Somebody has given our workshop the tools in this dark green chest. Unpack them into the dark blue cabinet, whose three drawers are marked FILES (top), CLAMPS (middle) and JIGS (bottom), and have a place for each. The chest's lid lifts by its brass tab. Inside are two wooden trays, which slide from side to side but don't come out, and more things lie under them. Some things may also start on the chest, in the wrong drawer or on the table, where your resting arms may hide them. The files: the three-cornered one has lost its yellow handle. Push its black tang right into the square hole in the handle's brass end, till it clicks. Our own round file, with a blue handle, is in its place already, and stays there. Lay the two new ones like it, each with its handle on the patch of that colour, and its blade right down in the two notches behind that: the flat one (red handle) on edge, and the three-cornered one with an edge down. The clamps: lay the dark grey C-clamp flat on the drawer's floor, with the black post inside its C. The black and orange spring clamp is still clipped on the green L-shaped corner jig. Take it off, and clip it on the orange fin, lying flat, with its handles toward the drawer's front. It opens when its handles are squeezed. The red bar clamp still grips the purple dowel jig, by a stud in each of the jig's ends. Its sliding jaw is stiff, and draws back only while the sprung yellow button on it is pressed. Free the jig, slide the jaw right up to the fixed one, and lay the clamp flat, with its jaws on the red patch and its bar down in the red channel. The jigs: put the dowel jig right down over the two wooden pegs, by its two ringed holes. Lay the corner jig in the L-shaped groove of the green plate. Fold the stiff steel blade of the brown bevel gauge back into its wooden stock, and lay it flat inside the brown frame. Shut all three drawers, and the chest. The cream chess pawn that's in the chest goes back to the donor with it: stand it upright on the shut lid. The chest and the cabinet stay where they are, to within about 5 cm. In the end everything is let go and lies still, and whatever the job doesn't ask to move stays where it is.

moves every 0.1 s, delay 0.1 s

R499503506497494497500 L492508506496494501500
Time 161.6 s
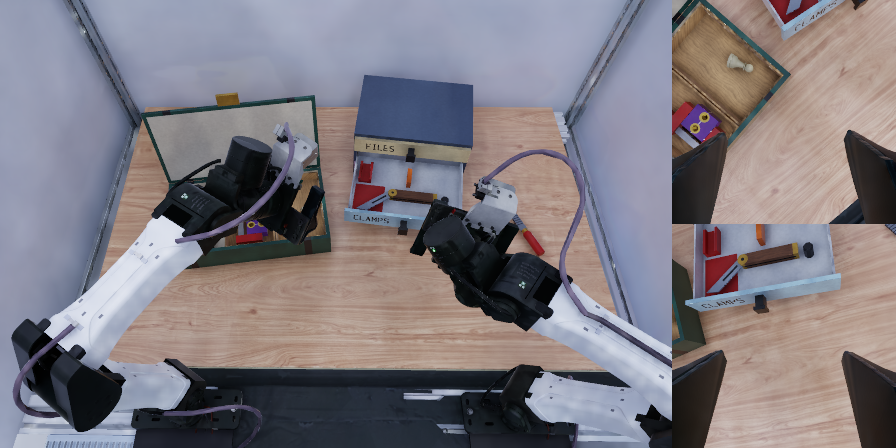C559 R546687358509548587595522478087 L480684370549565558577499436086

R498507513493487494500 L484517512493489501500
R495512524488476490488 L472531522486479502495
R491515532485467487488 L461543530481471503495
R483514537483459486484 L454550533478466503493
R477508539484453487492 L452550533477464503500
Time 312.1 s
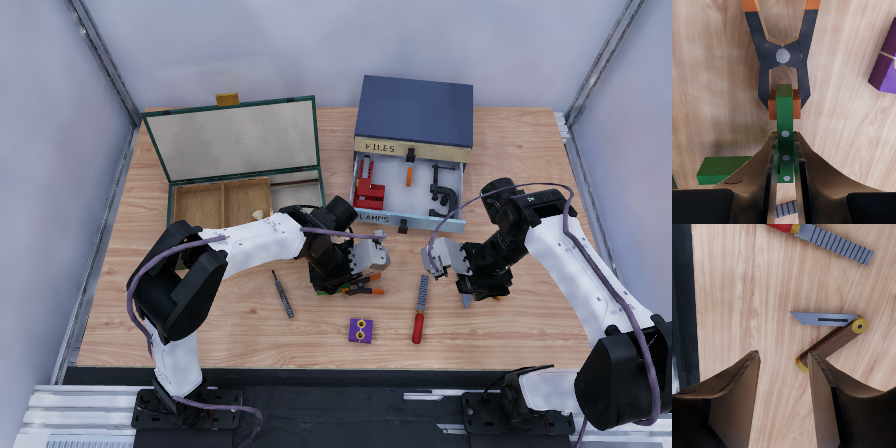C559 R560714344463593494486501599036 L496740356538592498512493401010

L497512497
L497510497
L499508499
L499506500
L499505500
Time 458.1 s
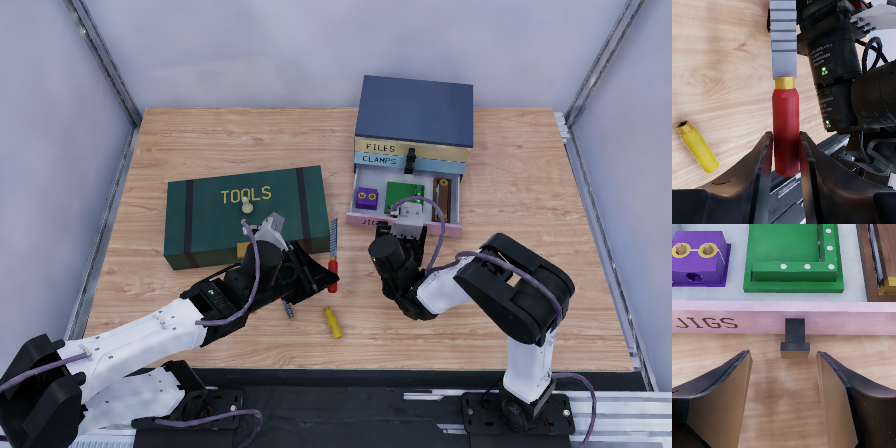C559 R532738388513532594599500486048 L494711350562550560563423499019

R506506499
R505505498
R505505497
R505506497
R505506497
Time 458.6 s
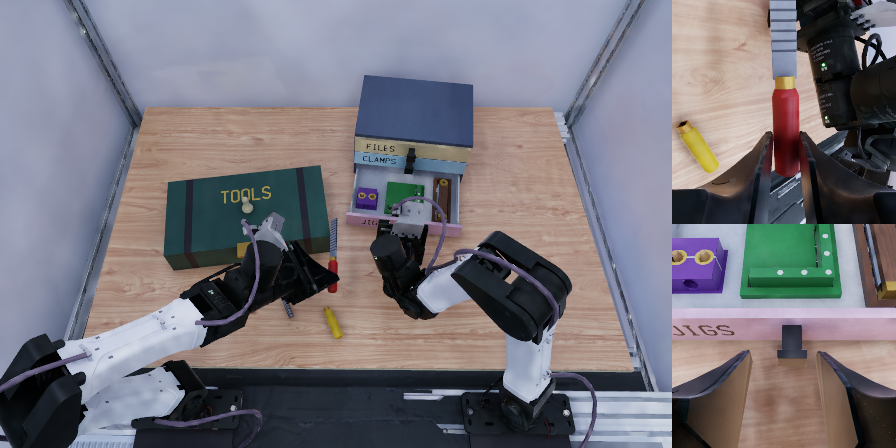C559 R532738389513531594599501486048 L494711350562550560563423499019

R505507496
R505506496
R504505496
R502503498
hold
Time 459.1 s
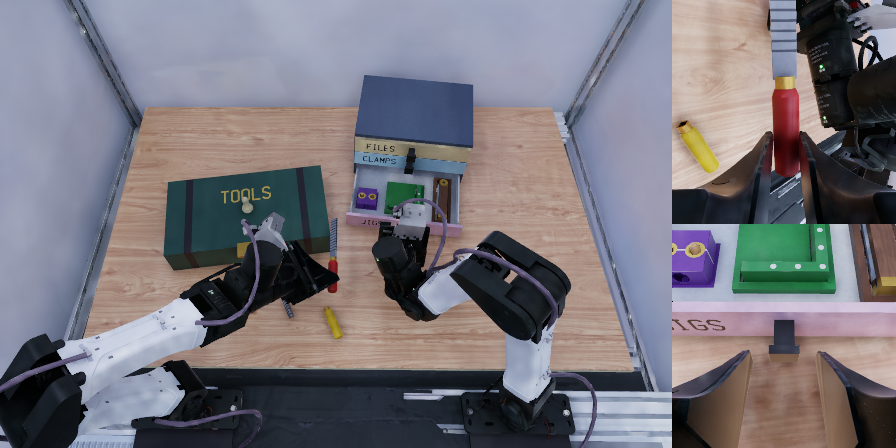C559 R533739388514532594599499486048 L494711350562550560563423499019

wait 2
R500501503
R500501506
R501501511
R499499516
R497496523
R495493529502498502500
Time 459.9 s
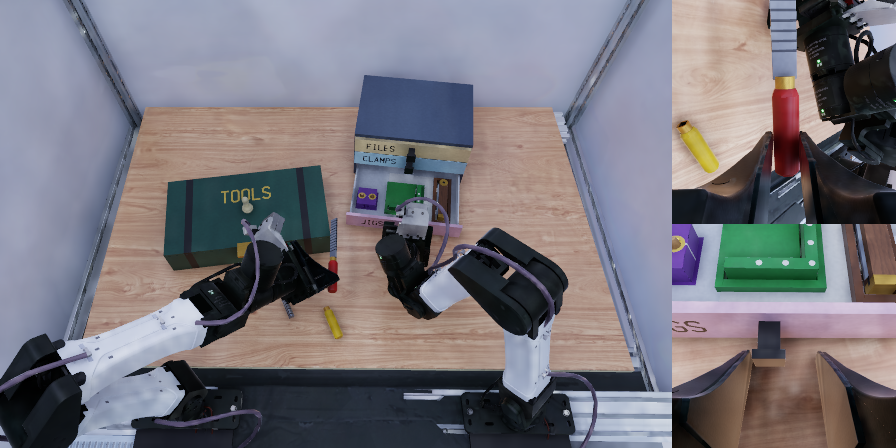C559 R536742390516533593599496484048 L494711350562550560563423499019

R494491535502498502500
R494491537502498502500
R495490542502498502500
R496490544502498503500
R496490545502497503500
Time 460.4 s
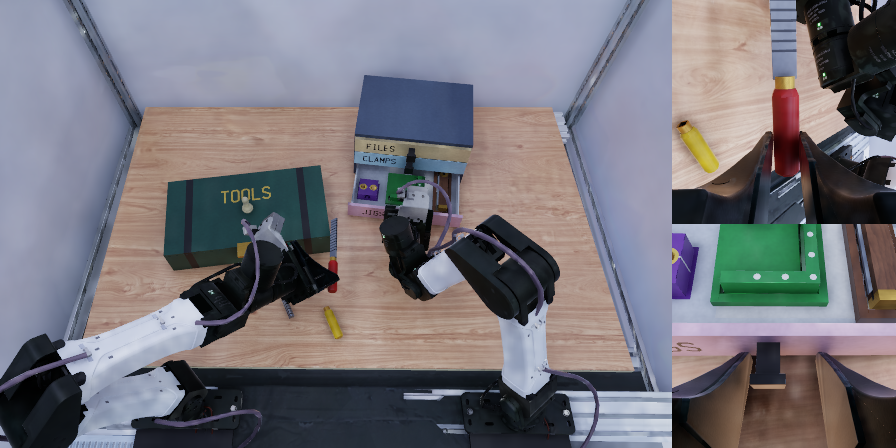C559 R538742401516534593599496484049 L494711350562550560563423499019

R496490545502497502500
R496490544502497502500
R496490544502498502500
R494491532502497502500
R494491529502497502500
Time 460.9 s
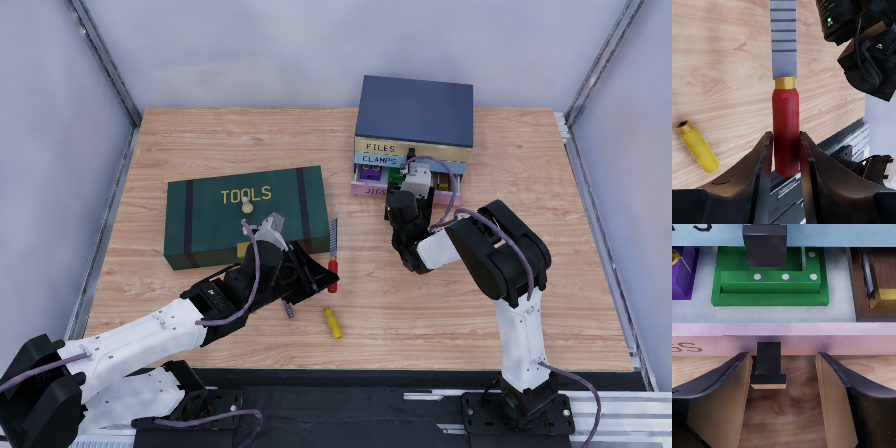C559 R540742416516533593599497484049 L494711350562550560563423499019

R494491526501497501500
R494491525
R495490525
R496490522
R496490521
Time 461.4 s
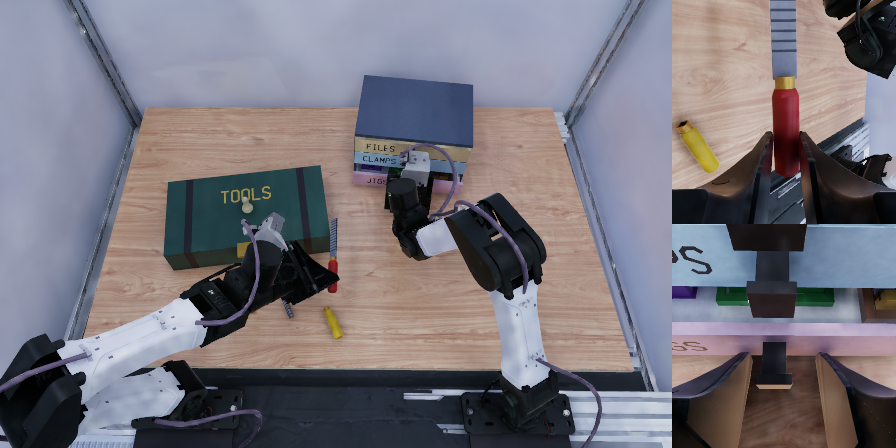C559 R540742423515534593599497485049 L494711350562550560563423499019

R495491517
R495490515
R495490515
R495491515
R495491516502499502500
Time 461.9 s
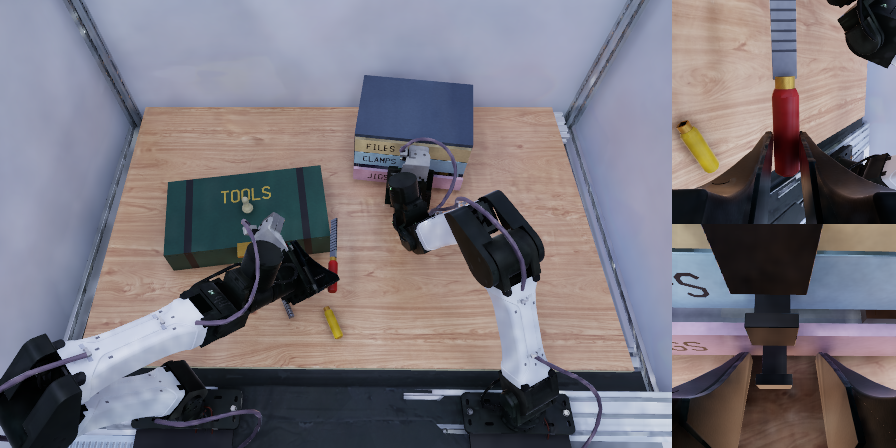C559 R540742426515534593599497485049 L494711350562550560563423499019

R495490515502499502500
R495490514
R495490513
R495490512
R495490511502499502500
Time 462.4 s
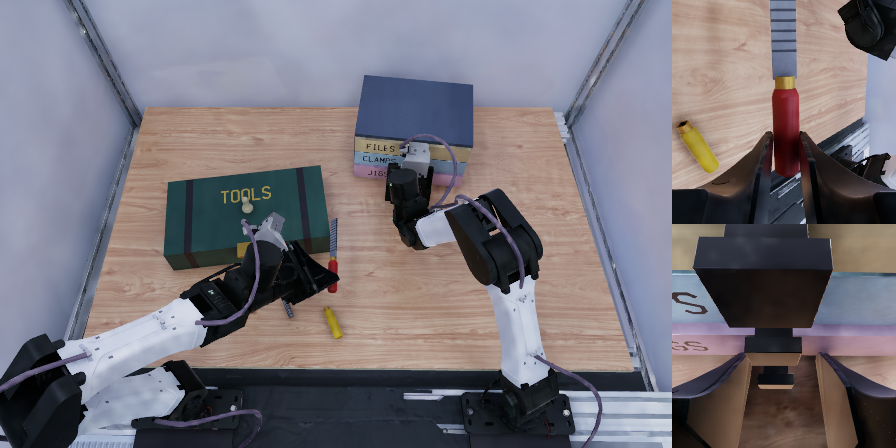C559 R541743428515534593599497485049 L494711350562550560563423499019

R495490510502499502500
R495490509
R495490509
R495490508502499502500
R495491506502499502500
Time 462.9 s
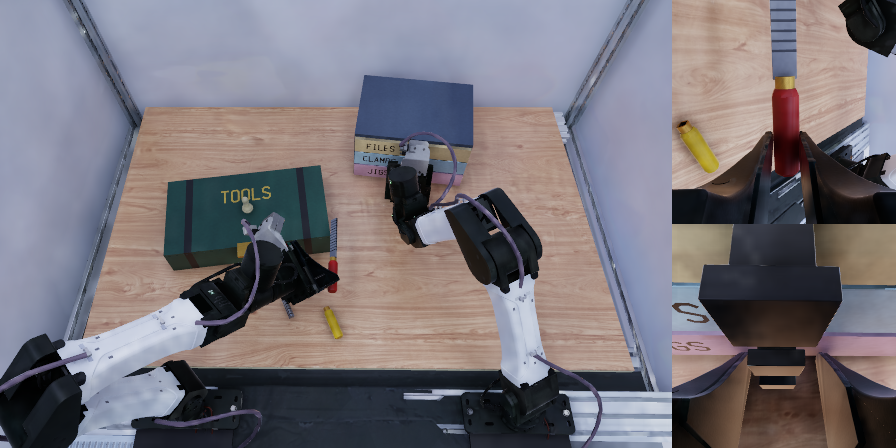C559 R540742429515534593599497485049 L494711350562550560563423499019

R496492504
R497492504503500502500
R497492504503500502500
R497492504503500502500
R497492504503500502500
R497492504503500502500
R497492504503500502500
R498492504503500502500
R498492504503500502500
R497492504503500502500
R496492497503500501500
R495491491503500502500
R493489478
R491486466501500502500
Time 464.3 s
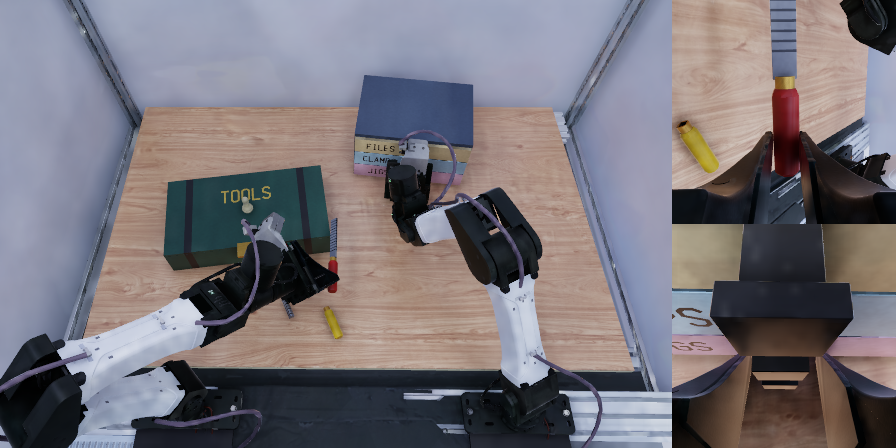C559 R540742429515535593599497485049 L494711350562550560563423499019

R493467464493500503500
R494447471486501503500
R500440480484502503500
R502446484482502502500
R507474481483501499500
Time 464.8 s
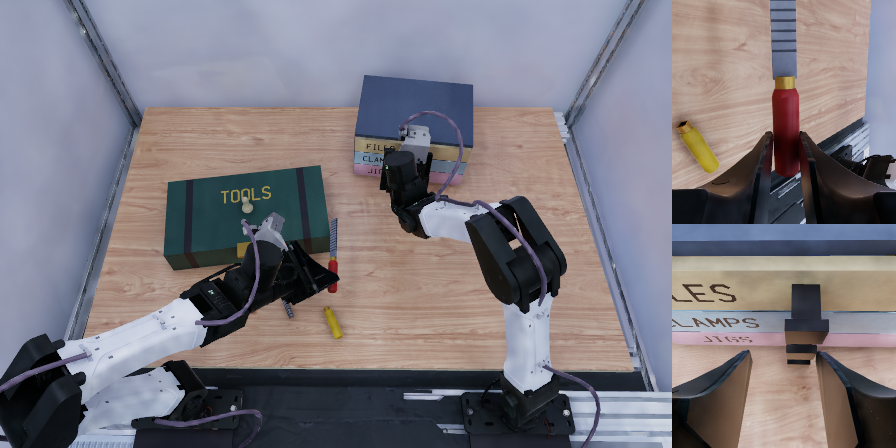C559 R536724425511538592599503487049 L494711350562550560563423499019

R508498479483501496500
R508509478486500496500
R507506482489500496500
R506502486493501497500
R505499488495501498500
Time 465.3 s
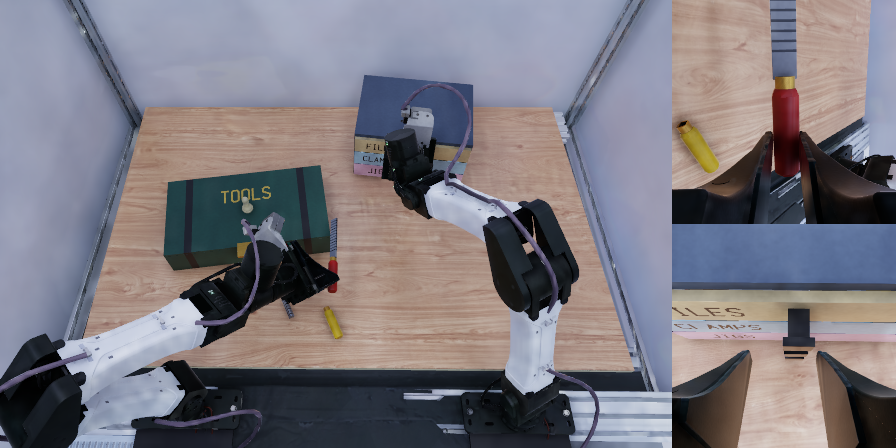C559 R536719423511549587599500487049 L494711350562550560563423499019

R506499489496501499500
R506500489497501499500
R505499489497501499500
R505499490497502499500
R505498490
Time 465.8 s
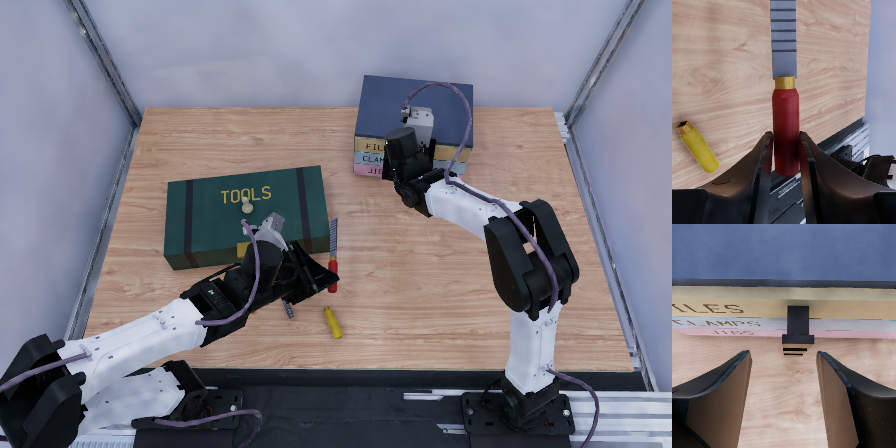C559 R536719423511550586599500487049 L494711350562550560563423499018

R504498492
R503500495
R503503497
R502506497
R502506498
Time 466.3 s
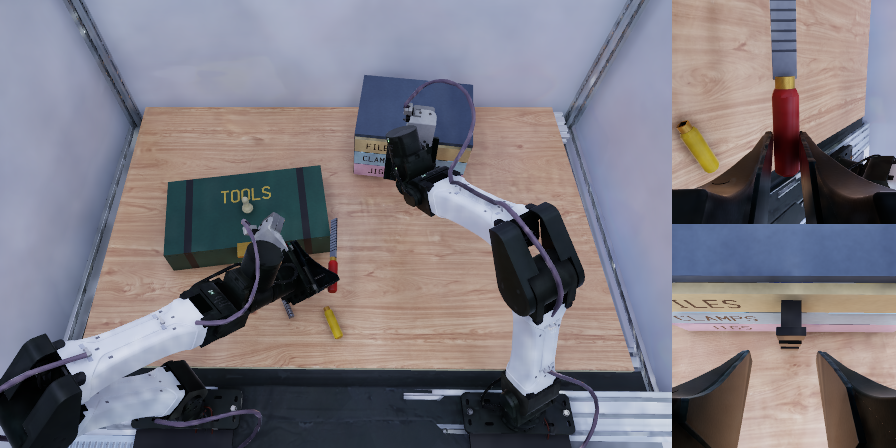C559 R537717421512551585599500486049 L494711350562550560563423499018

R502506498
R501506498
R500505499
R500503500
R499502501
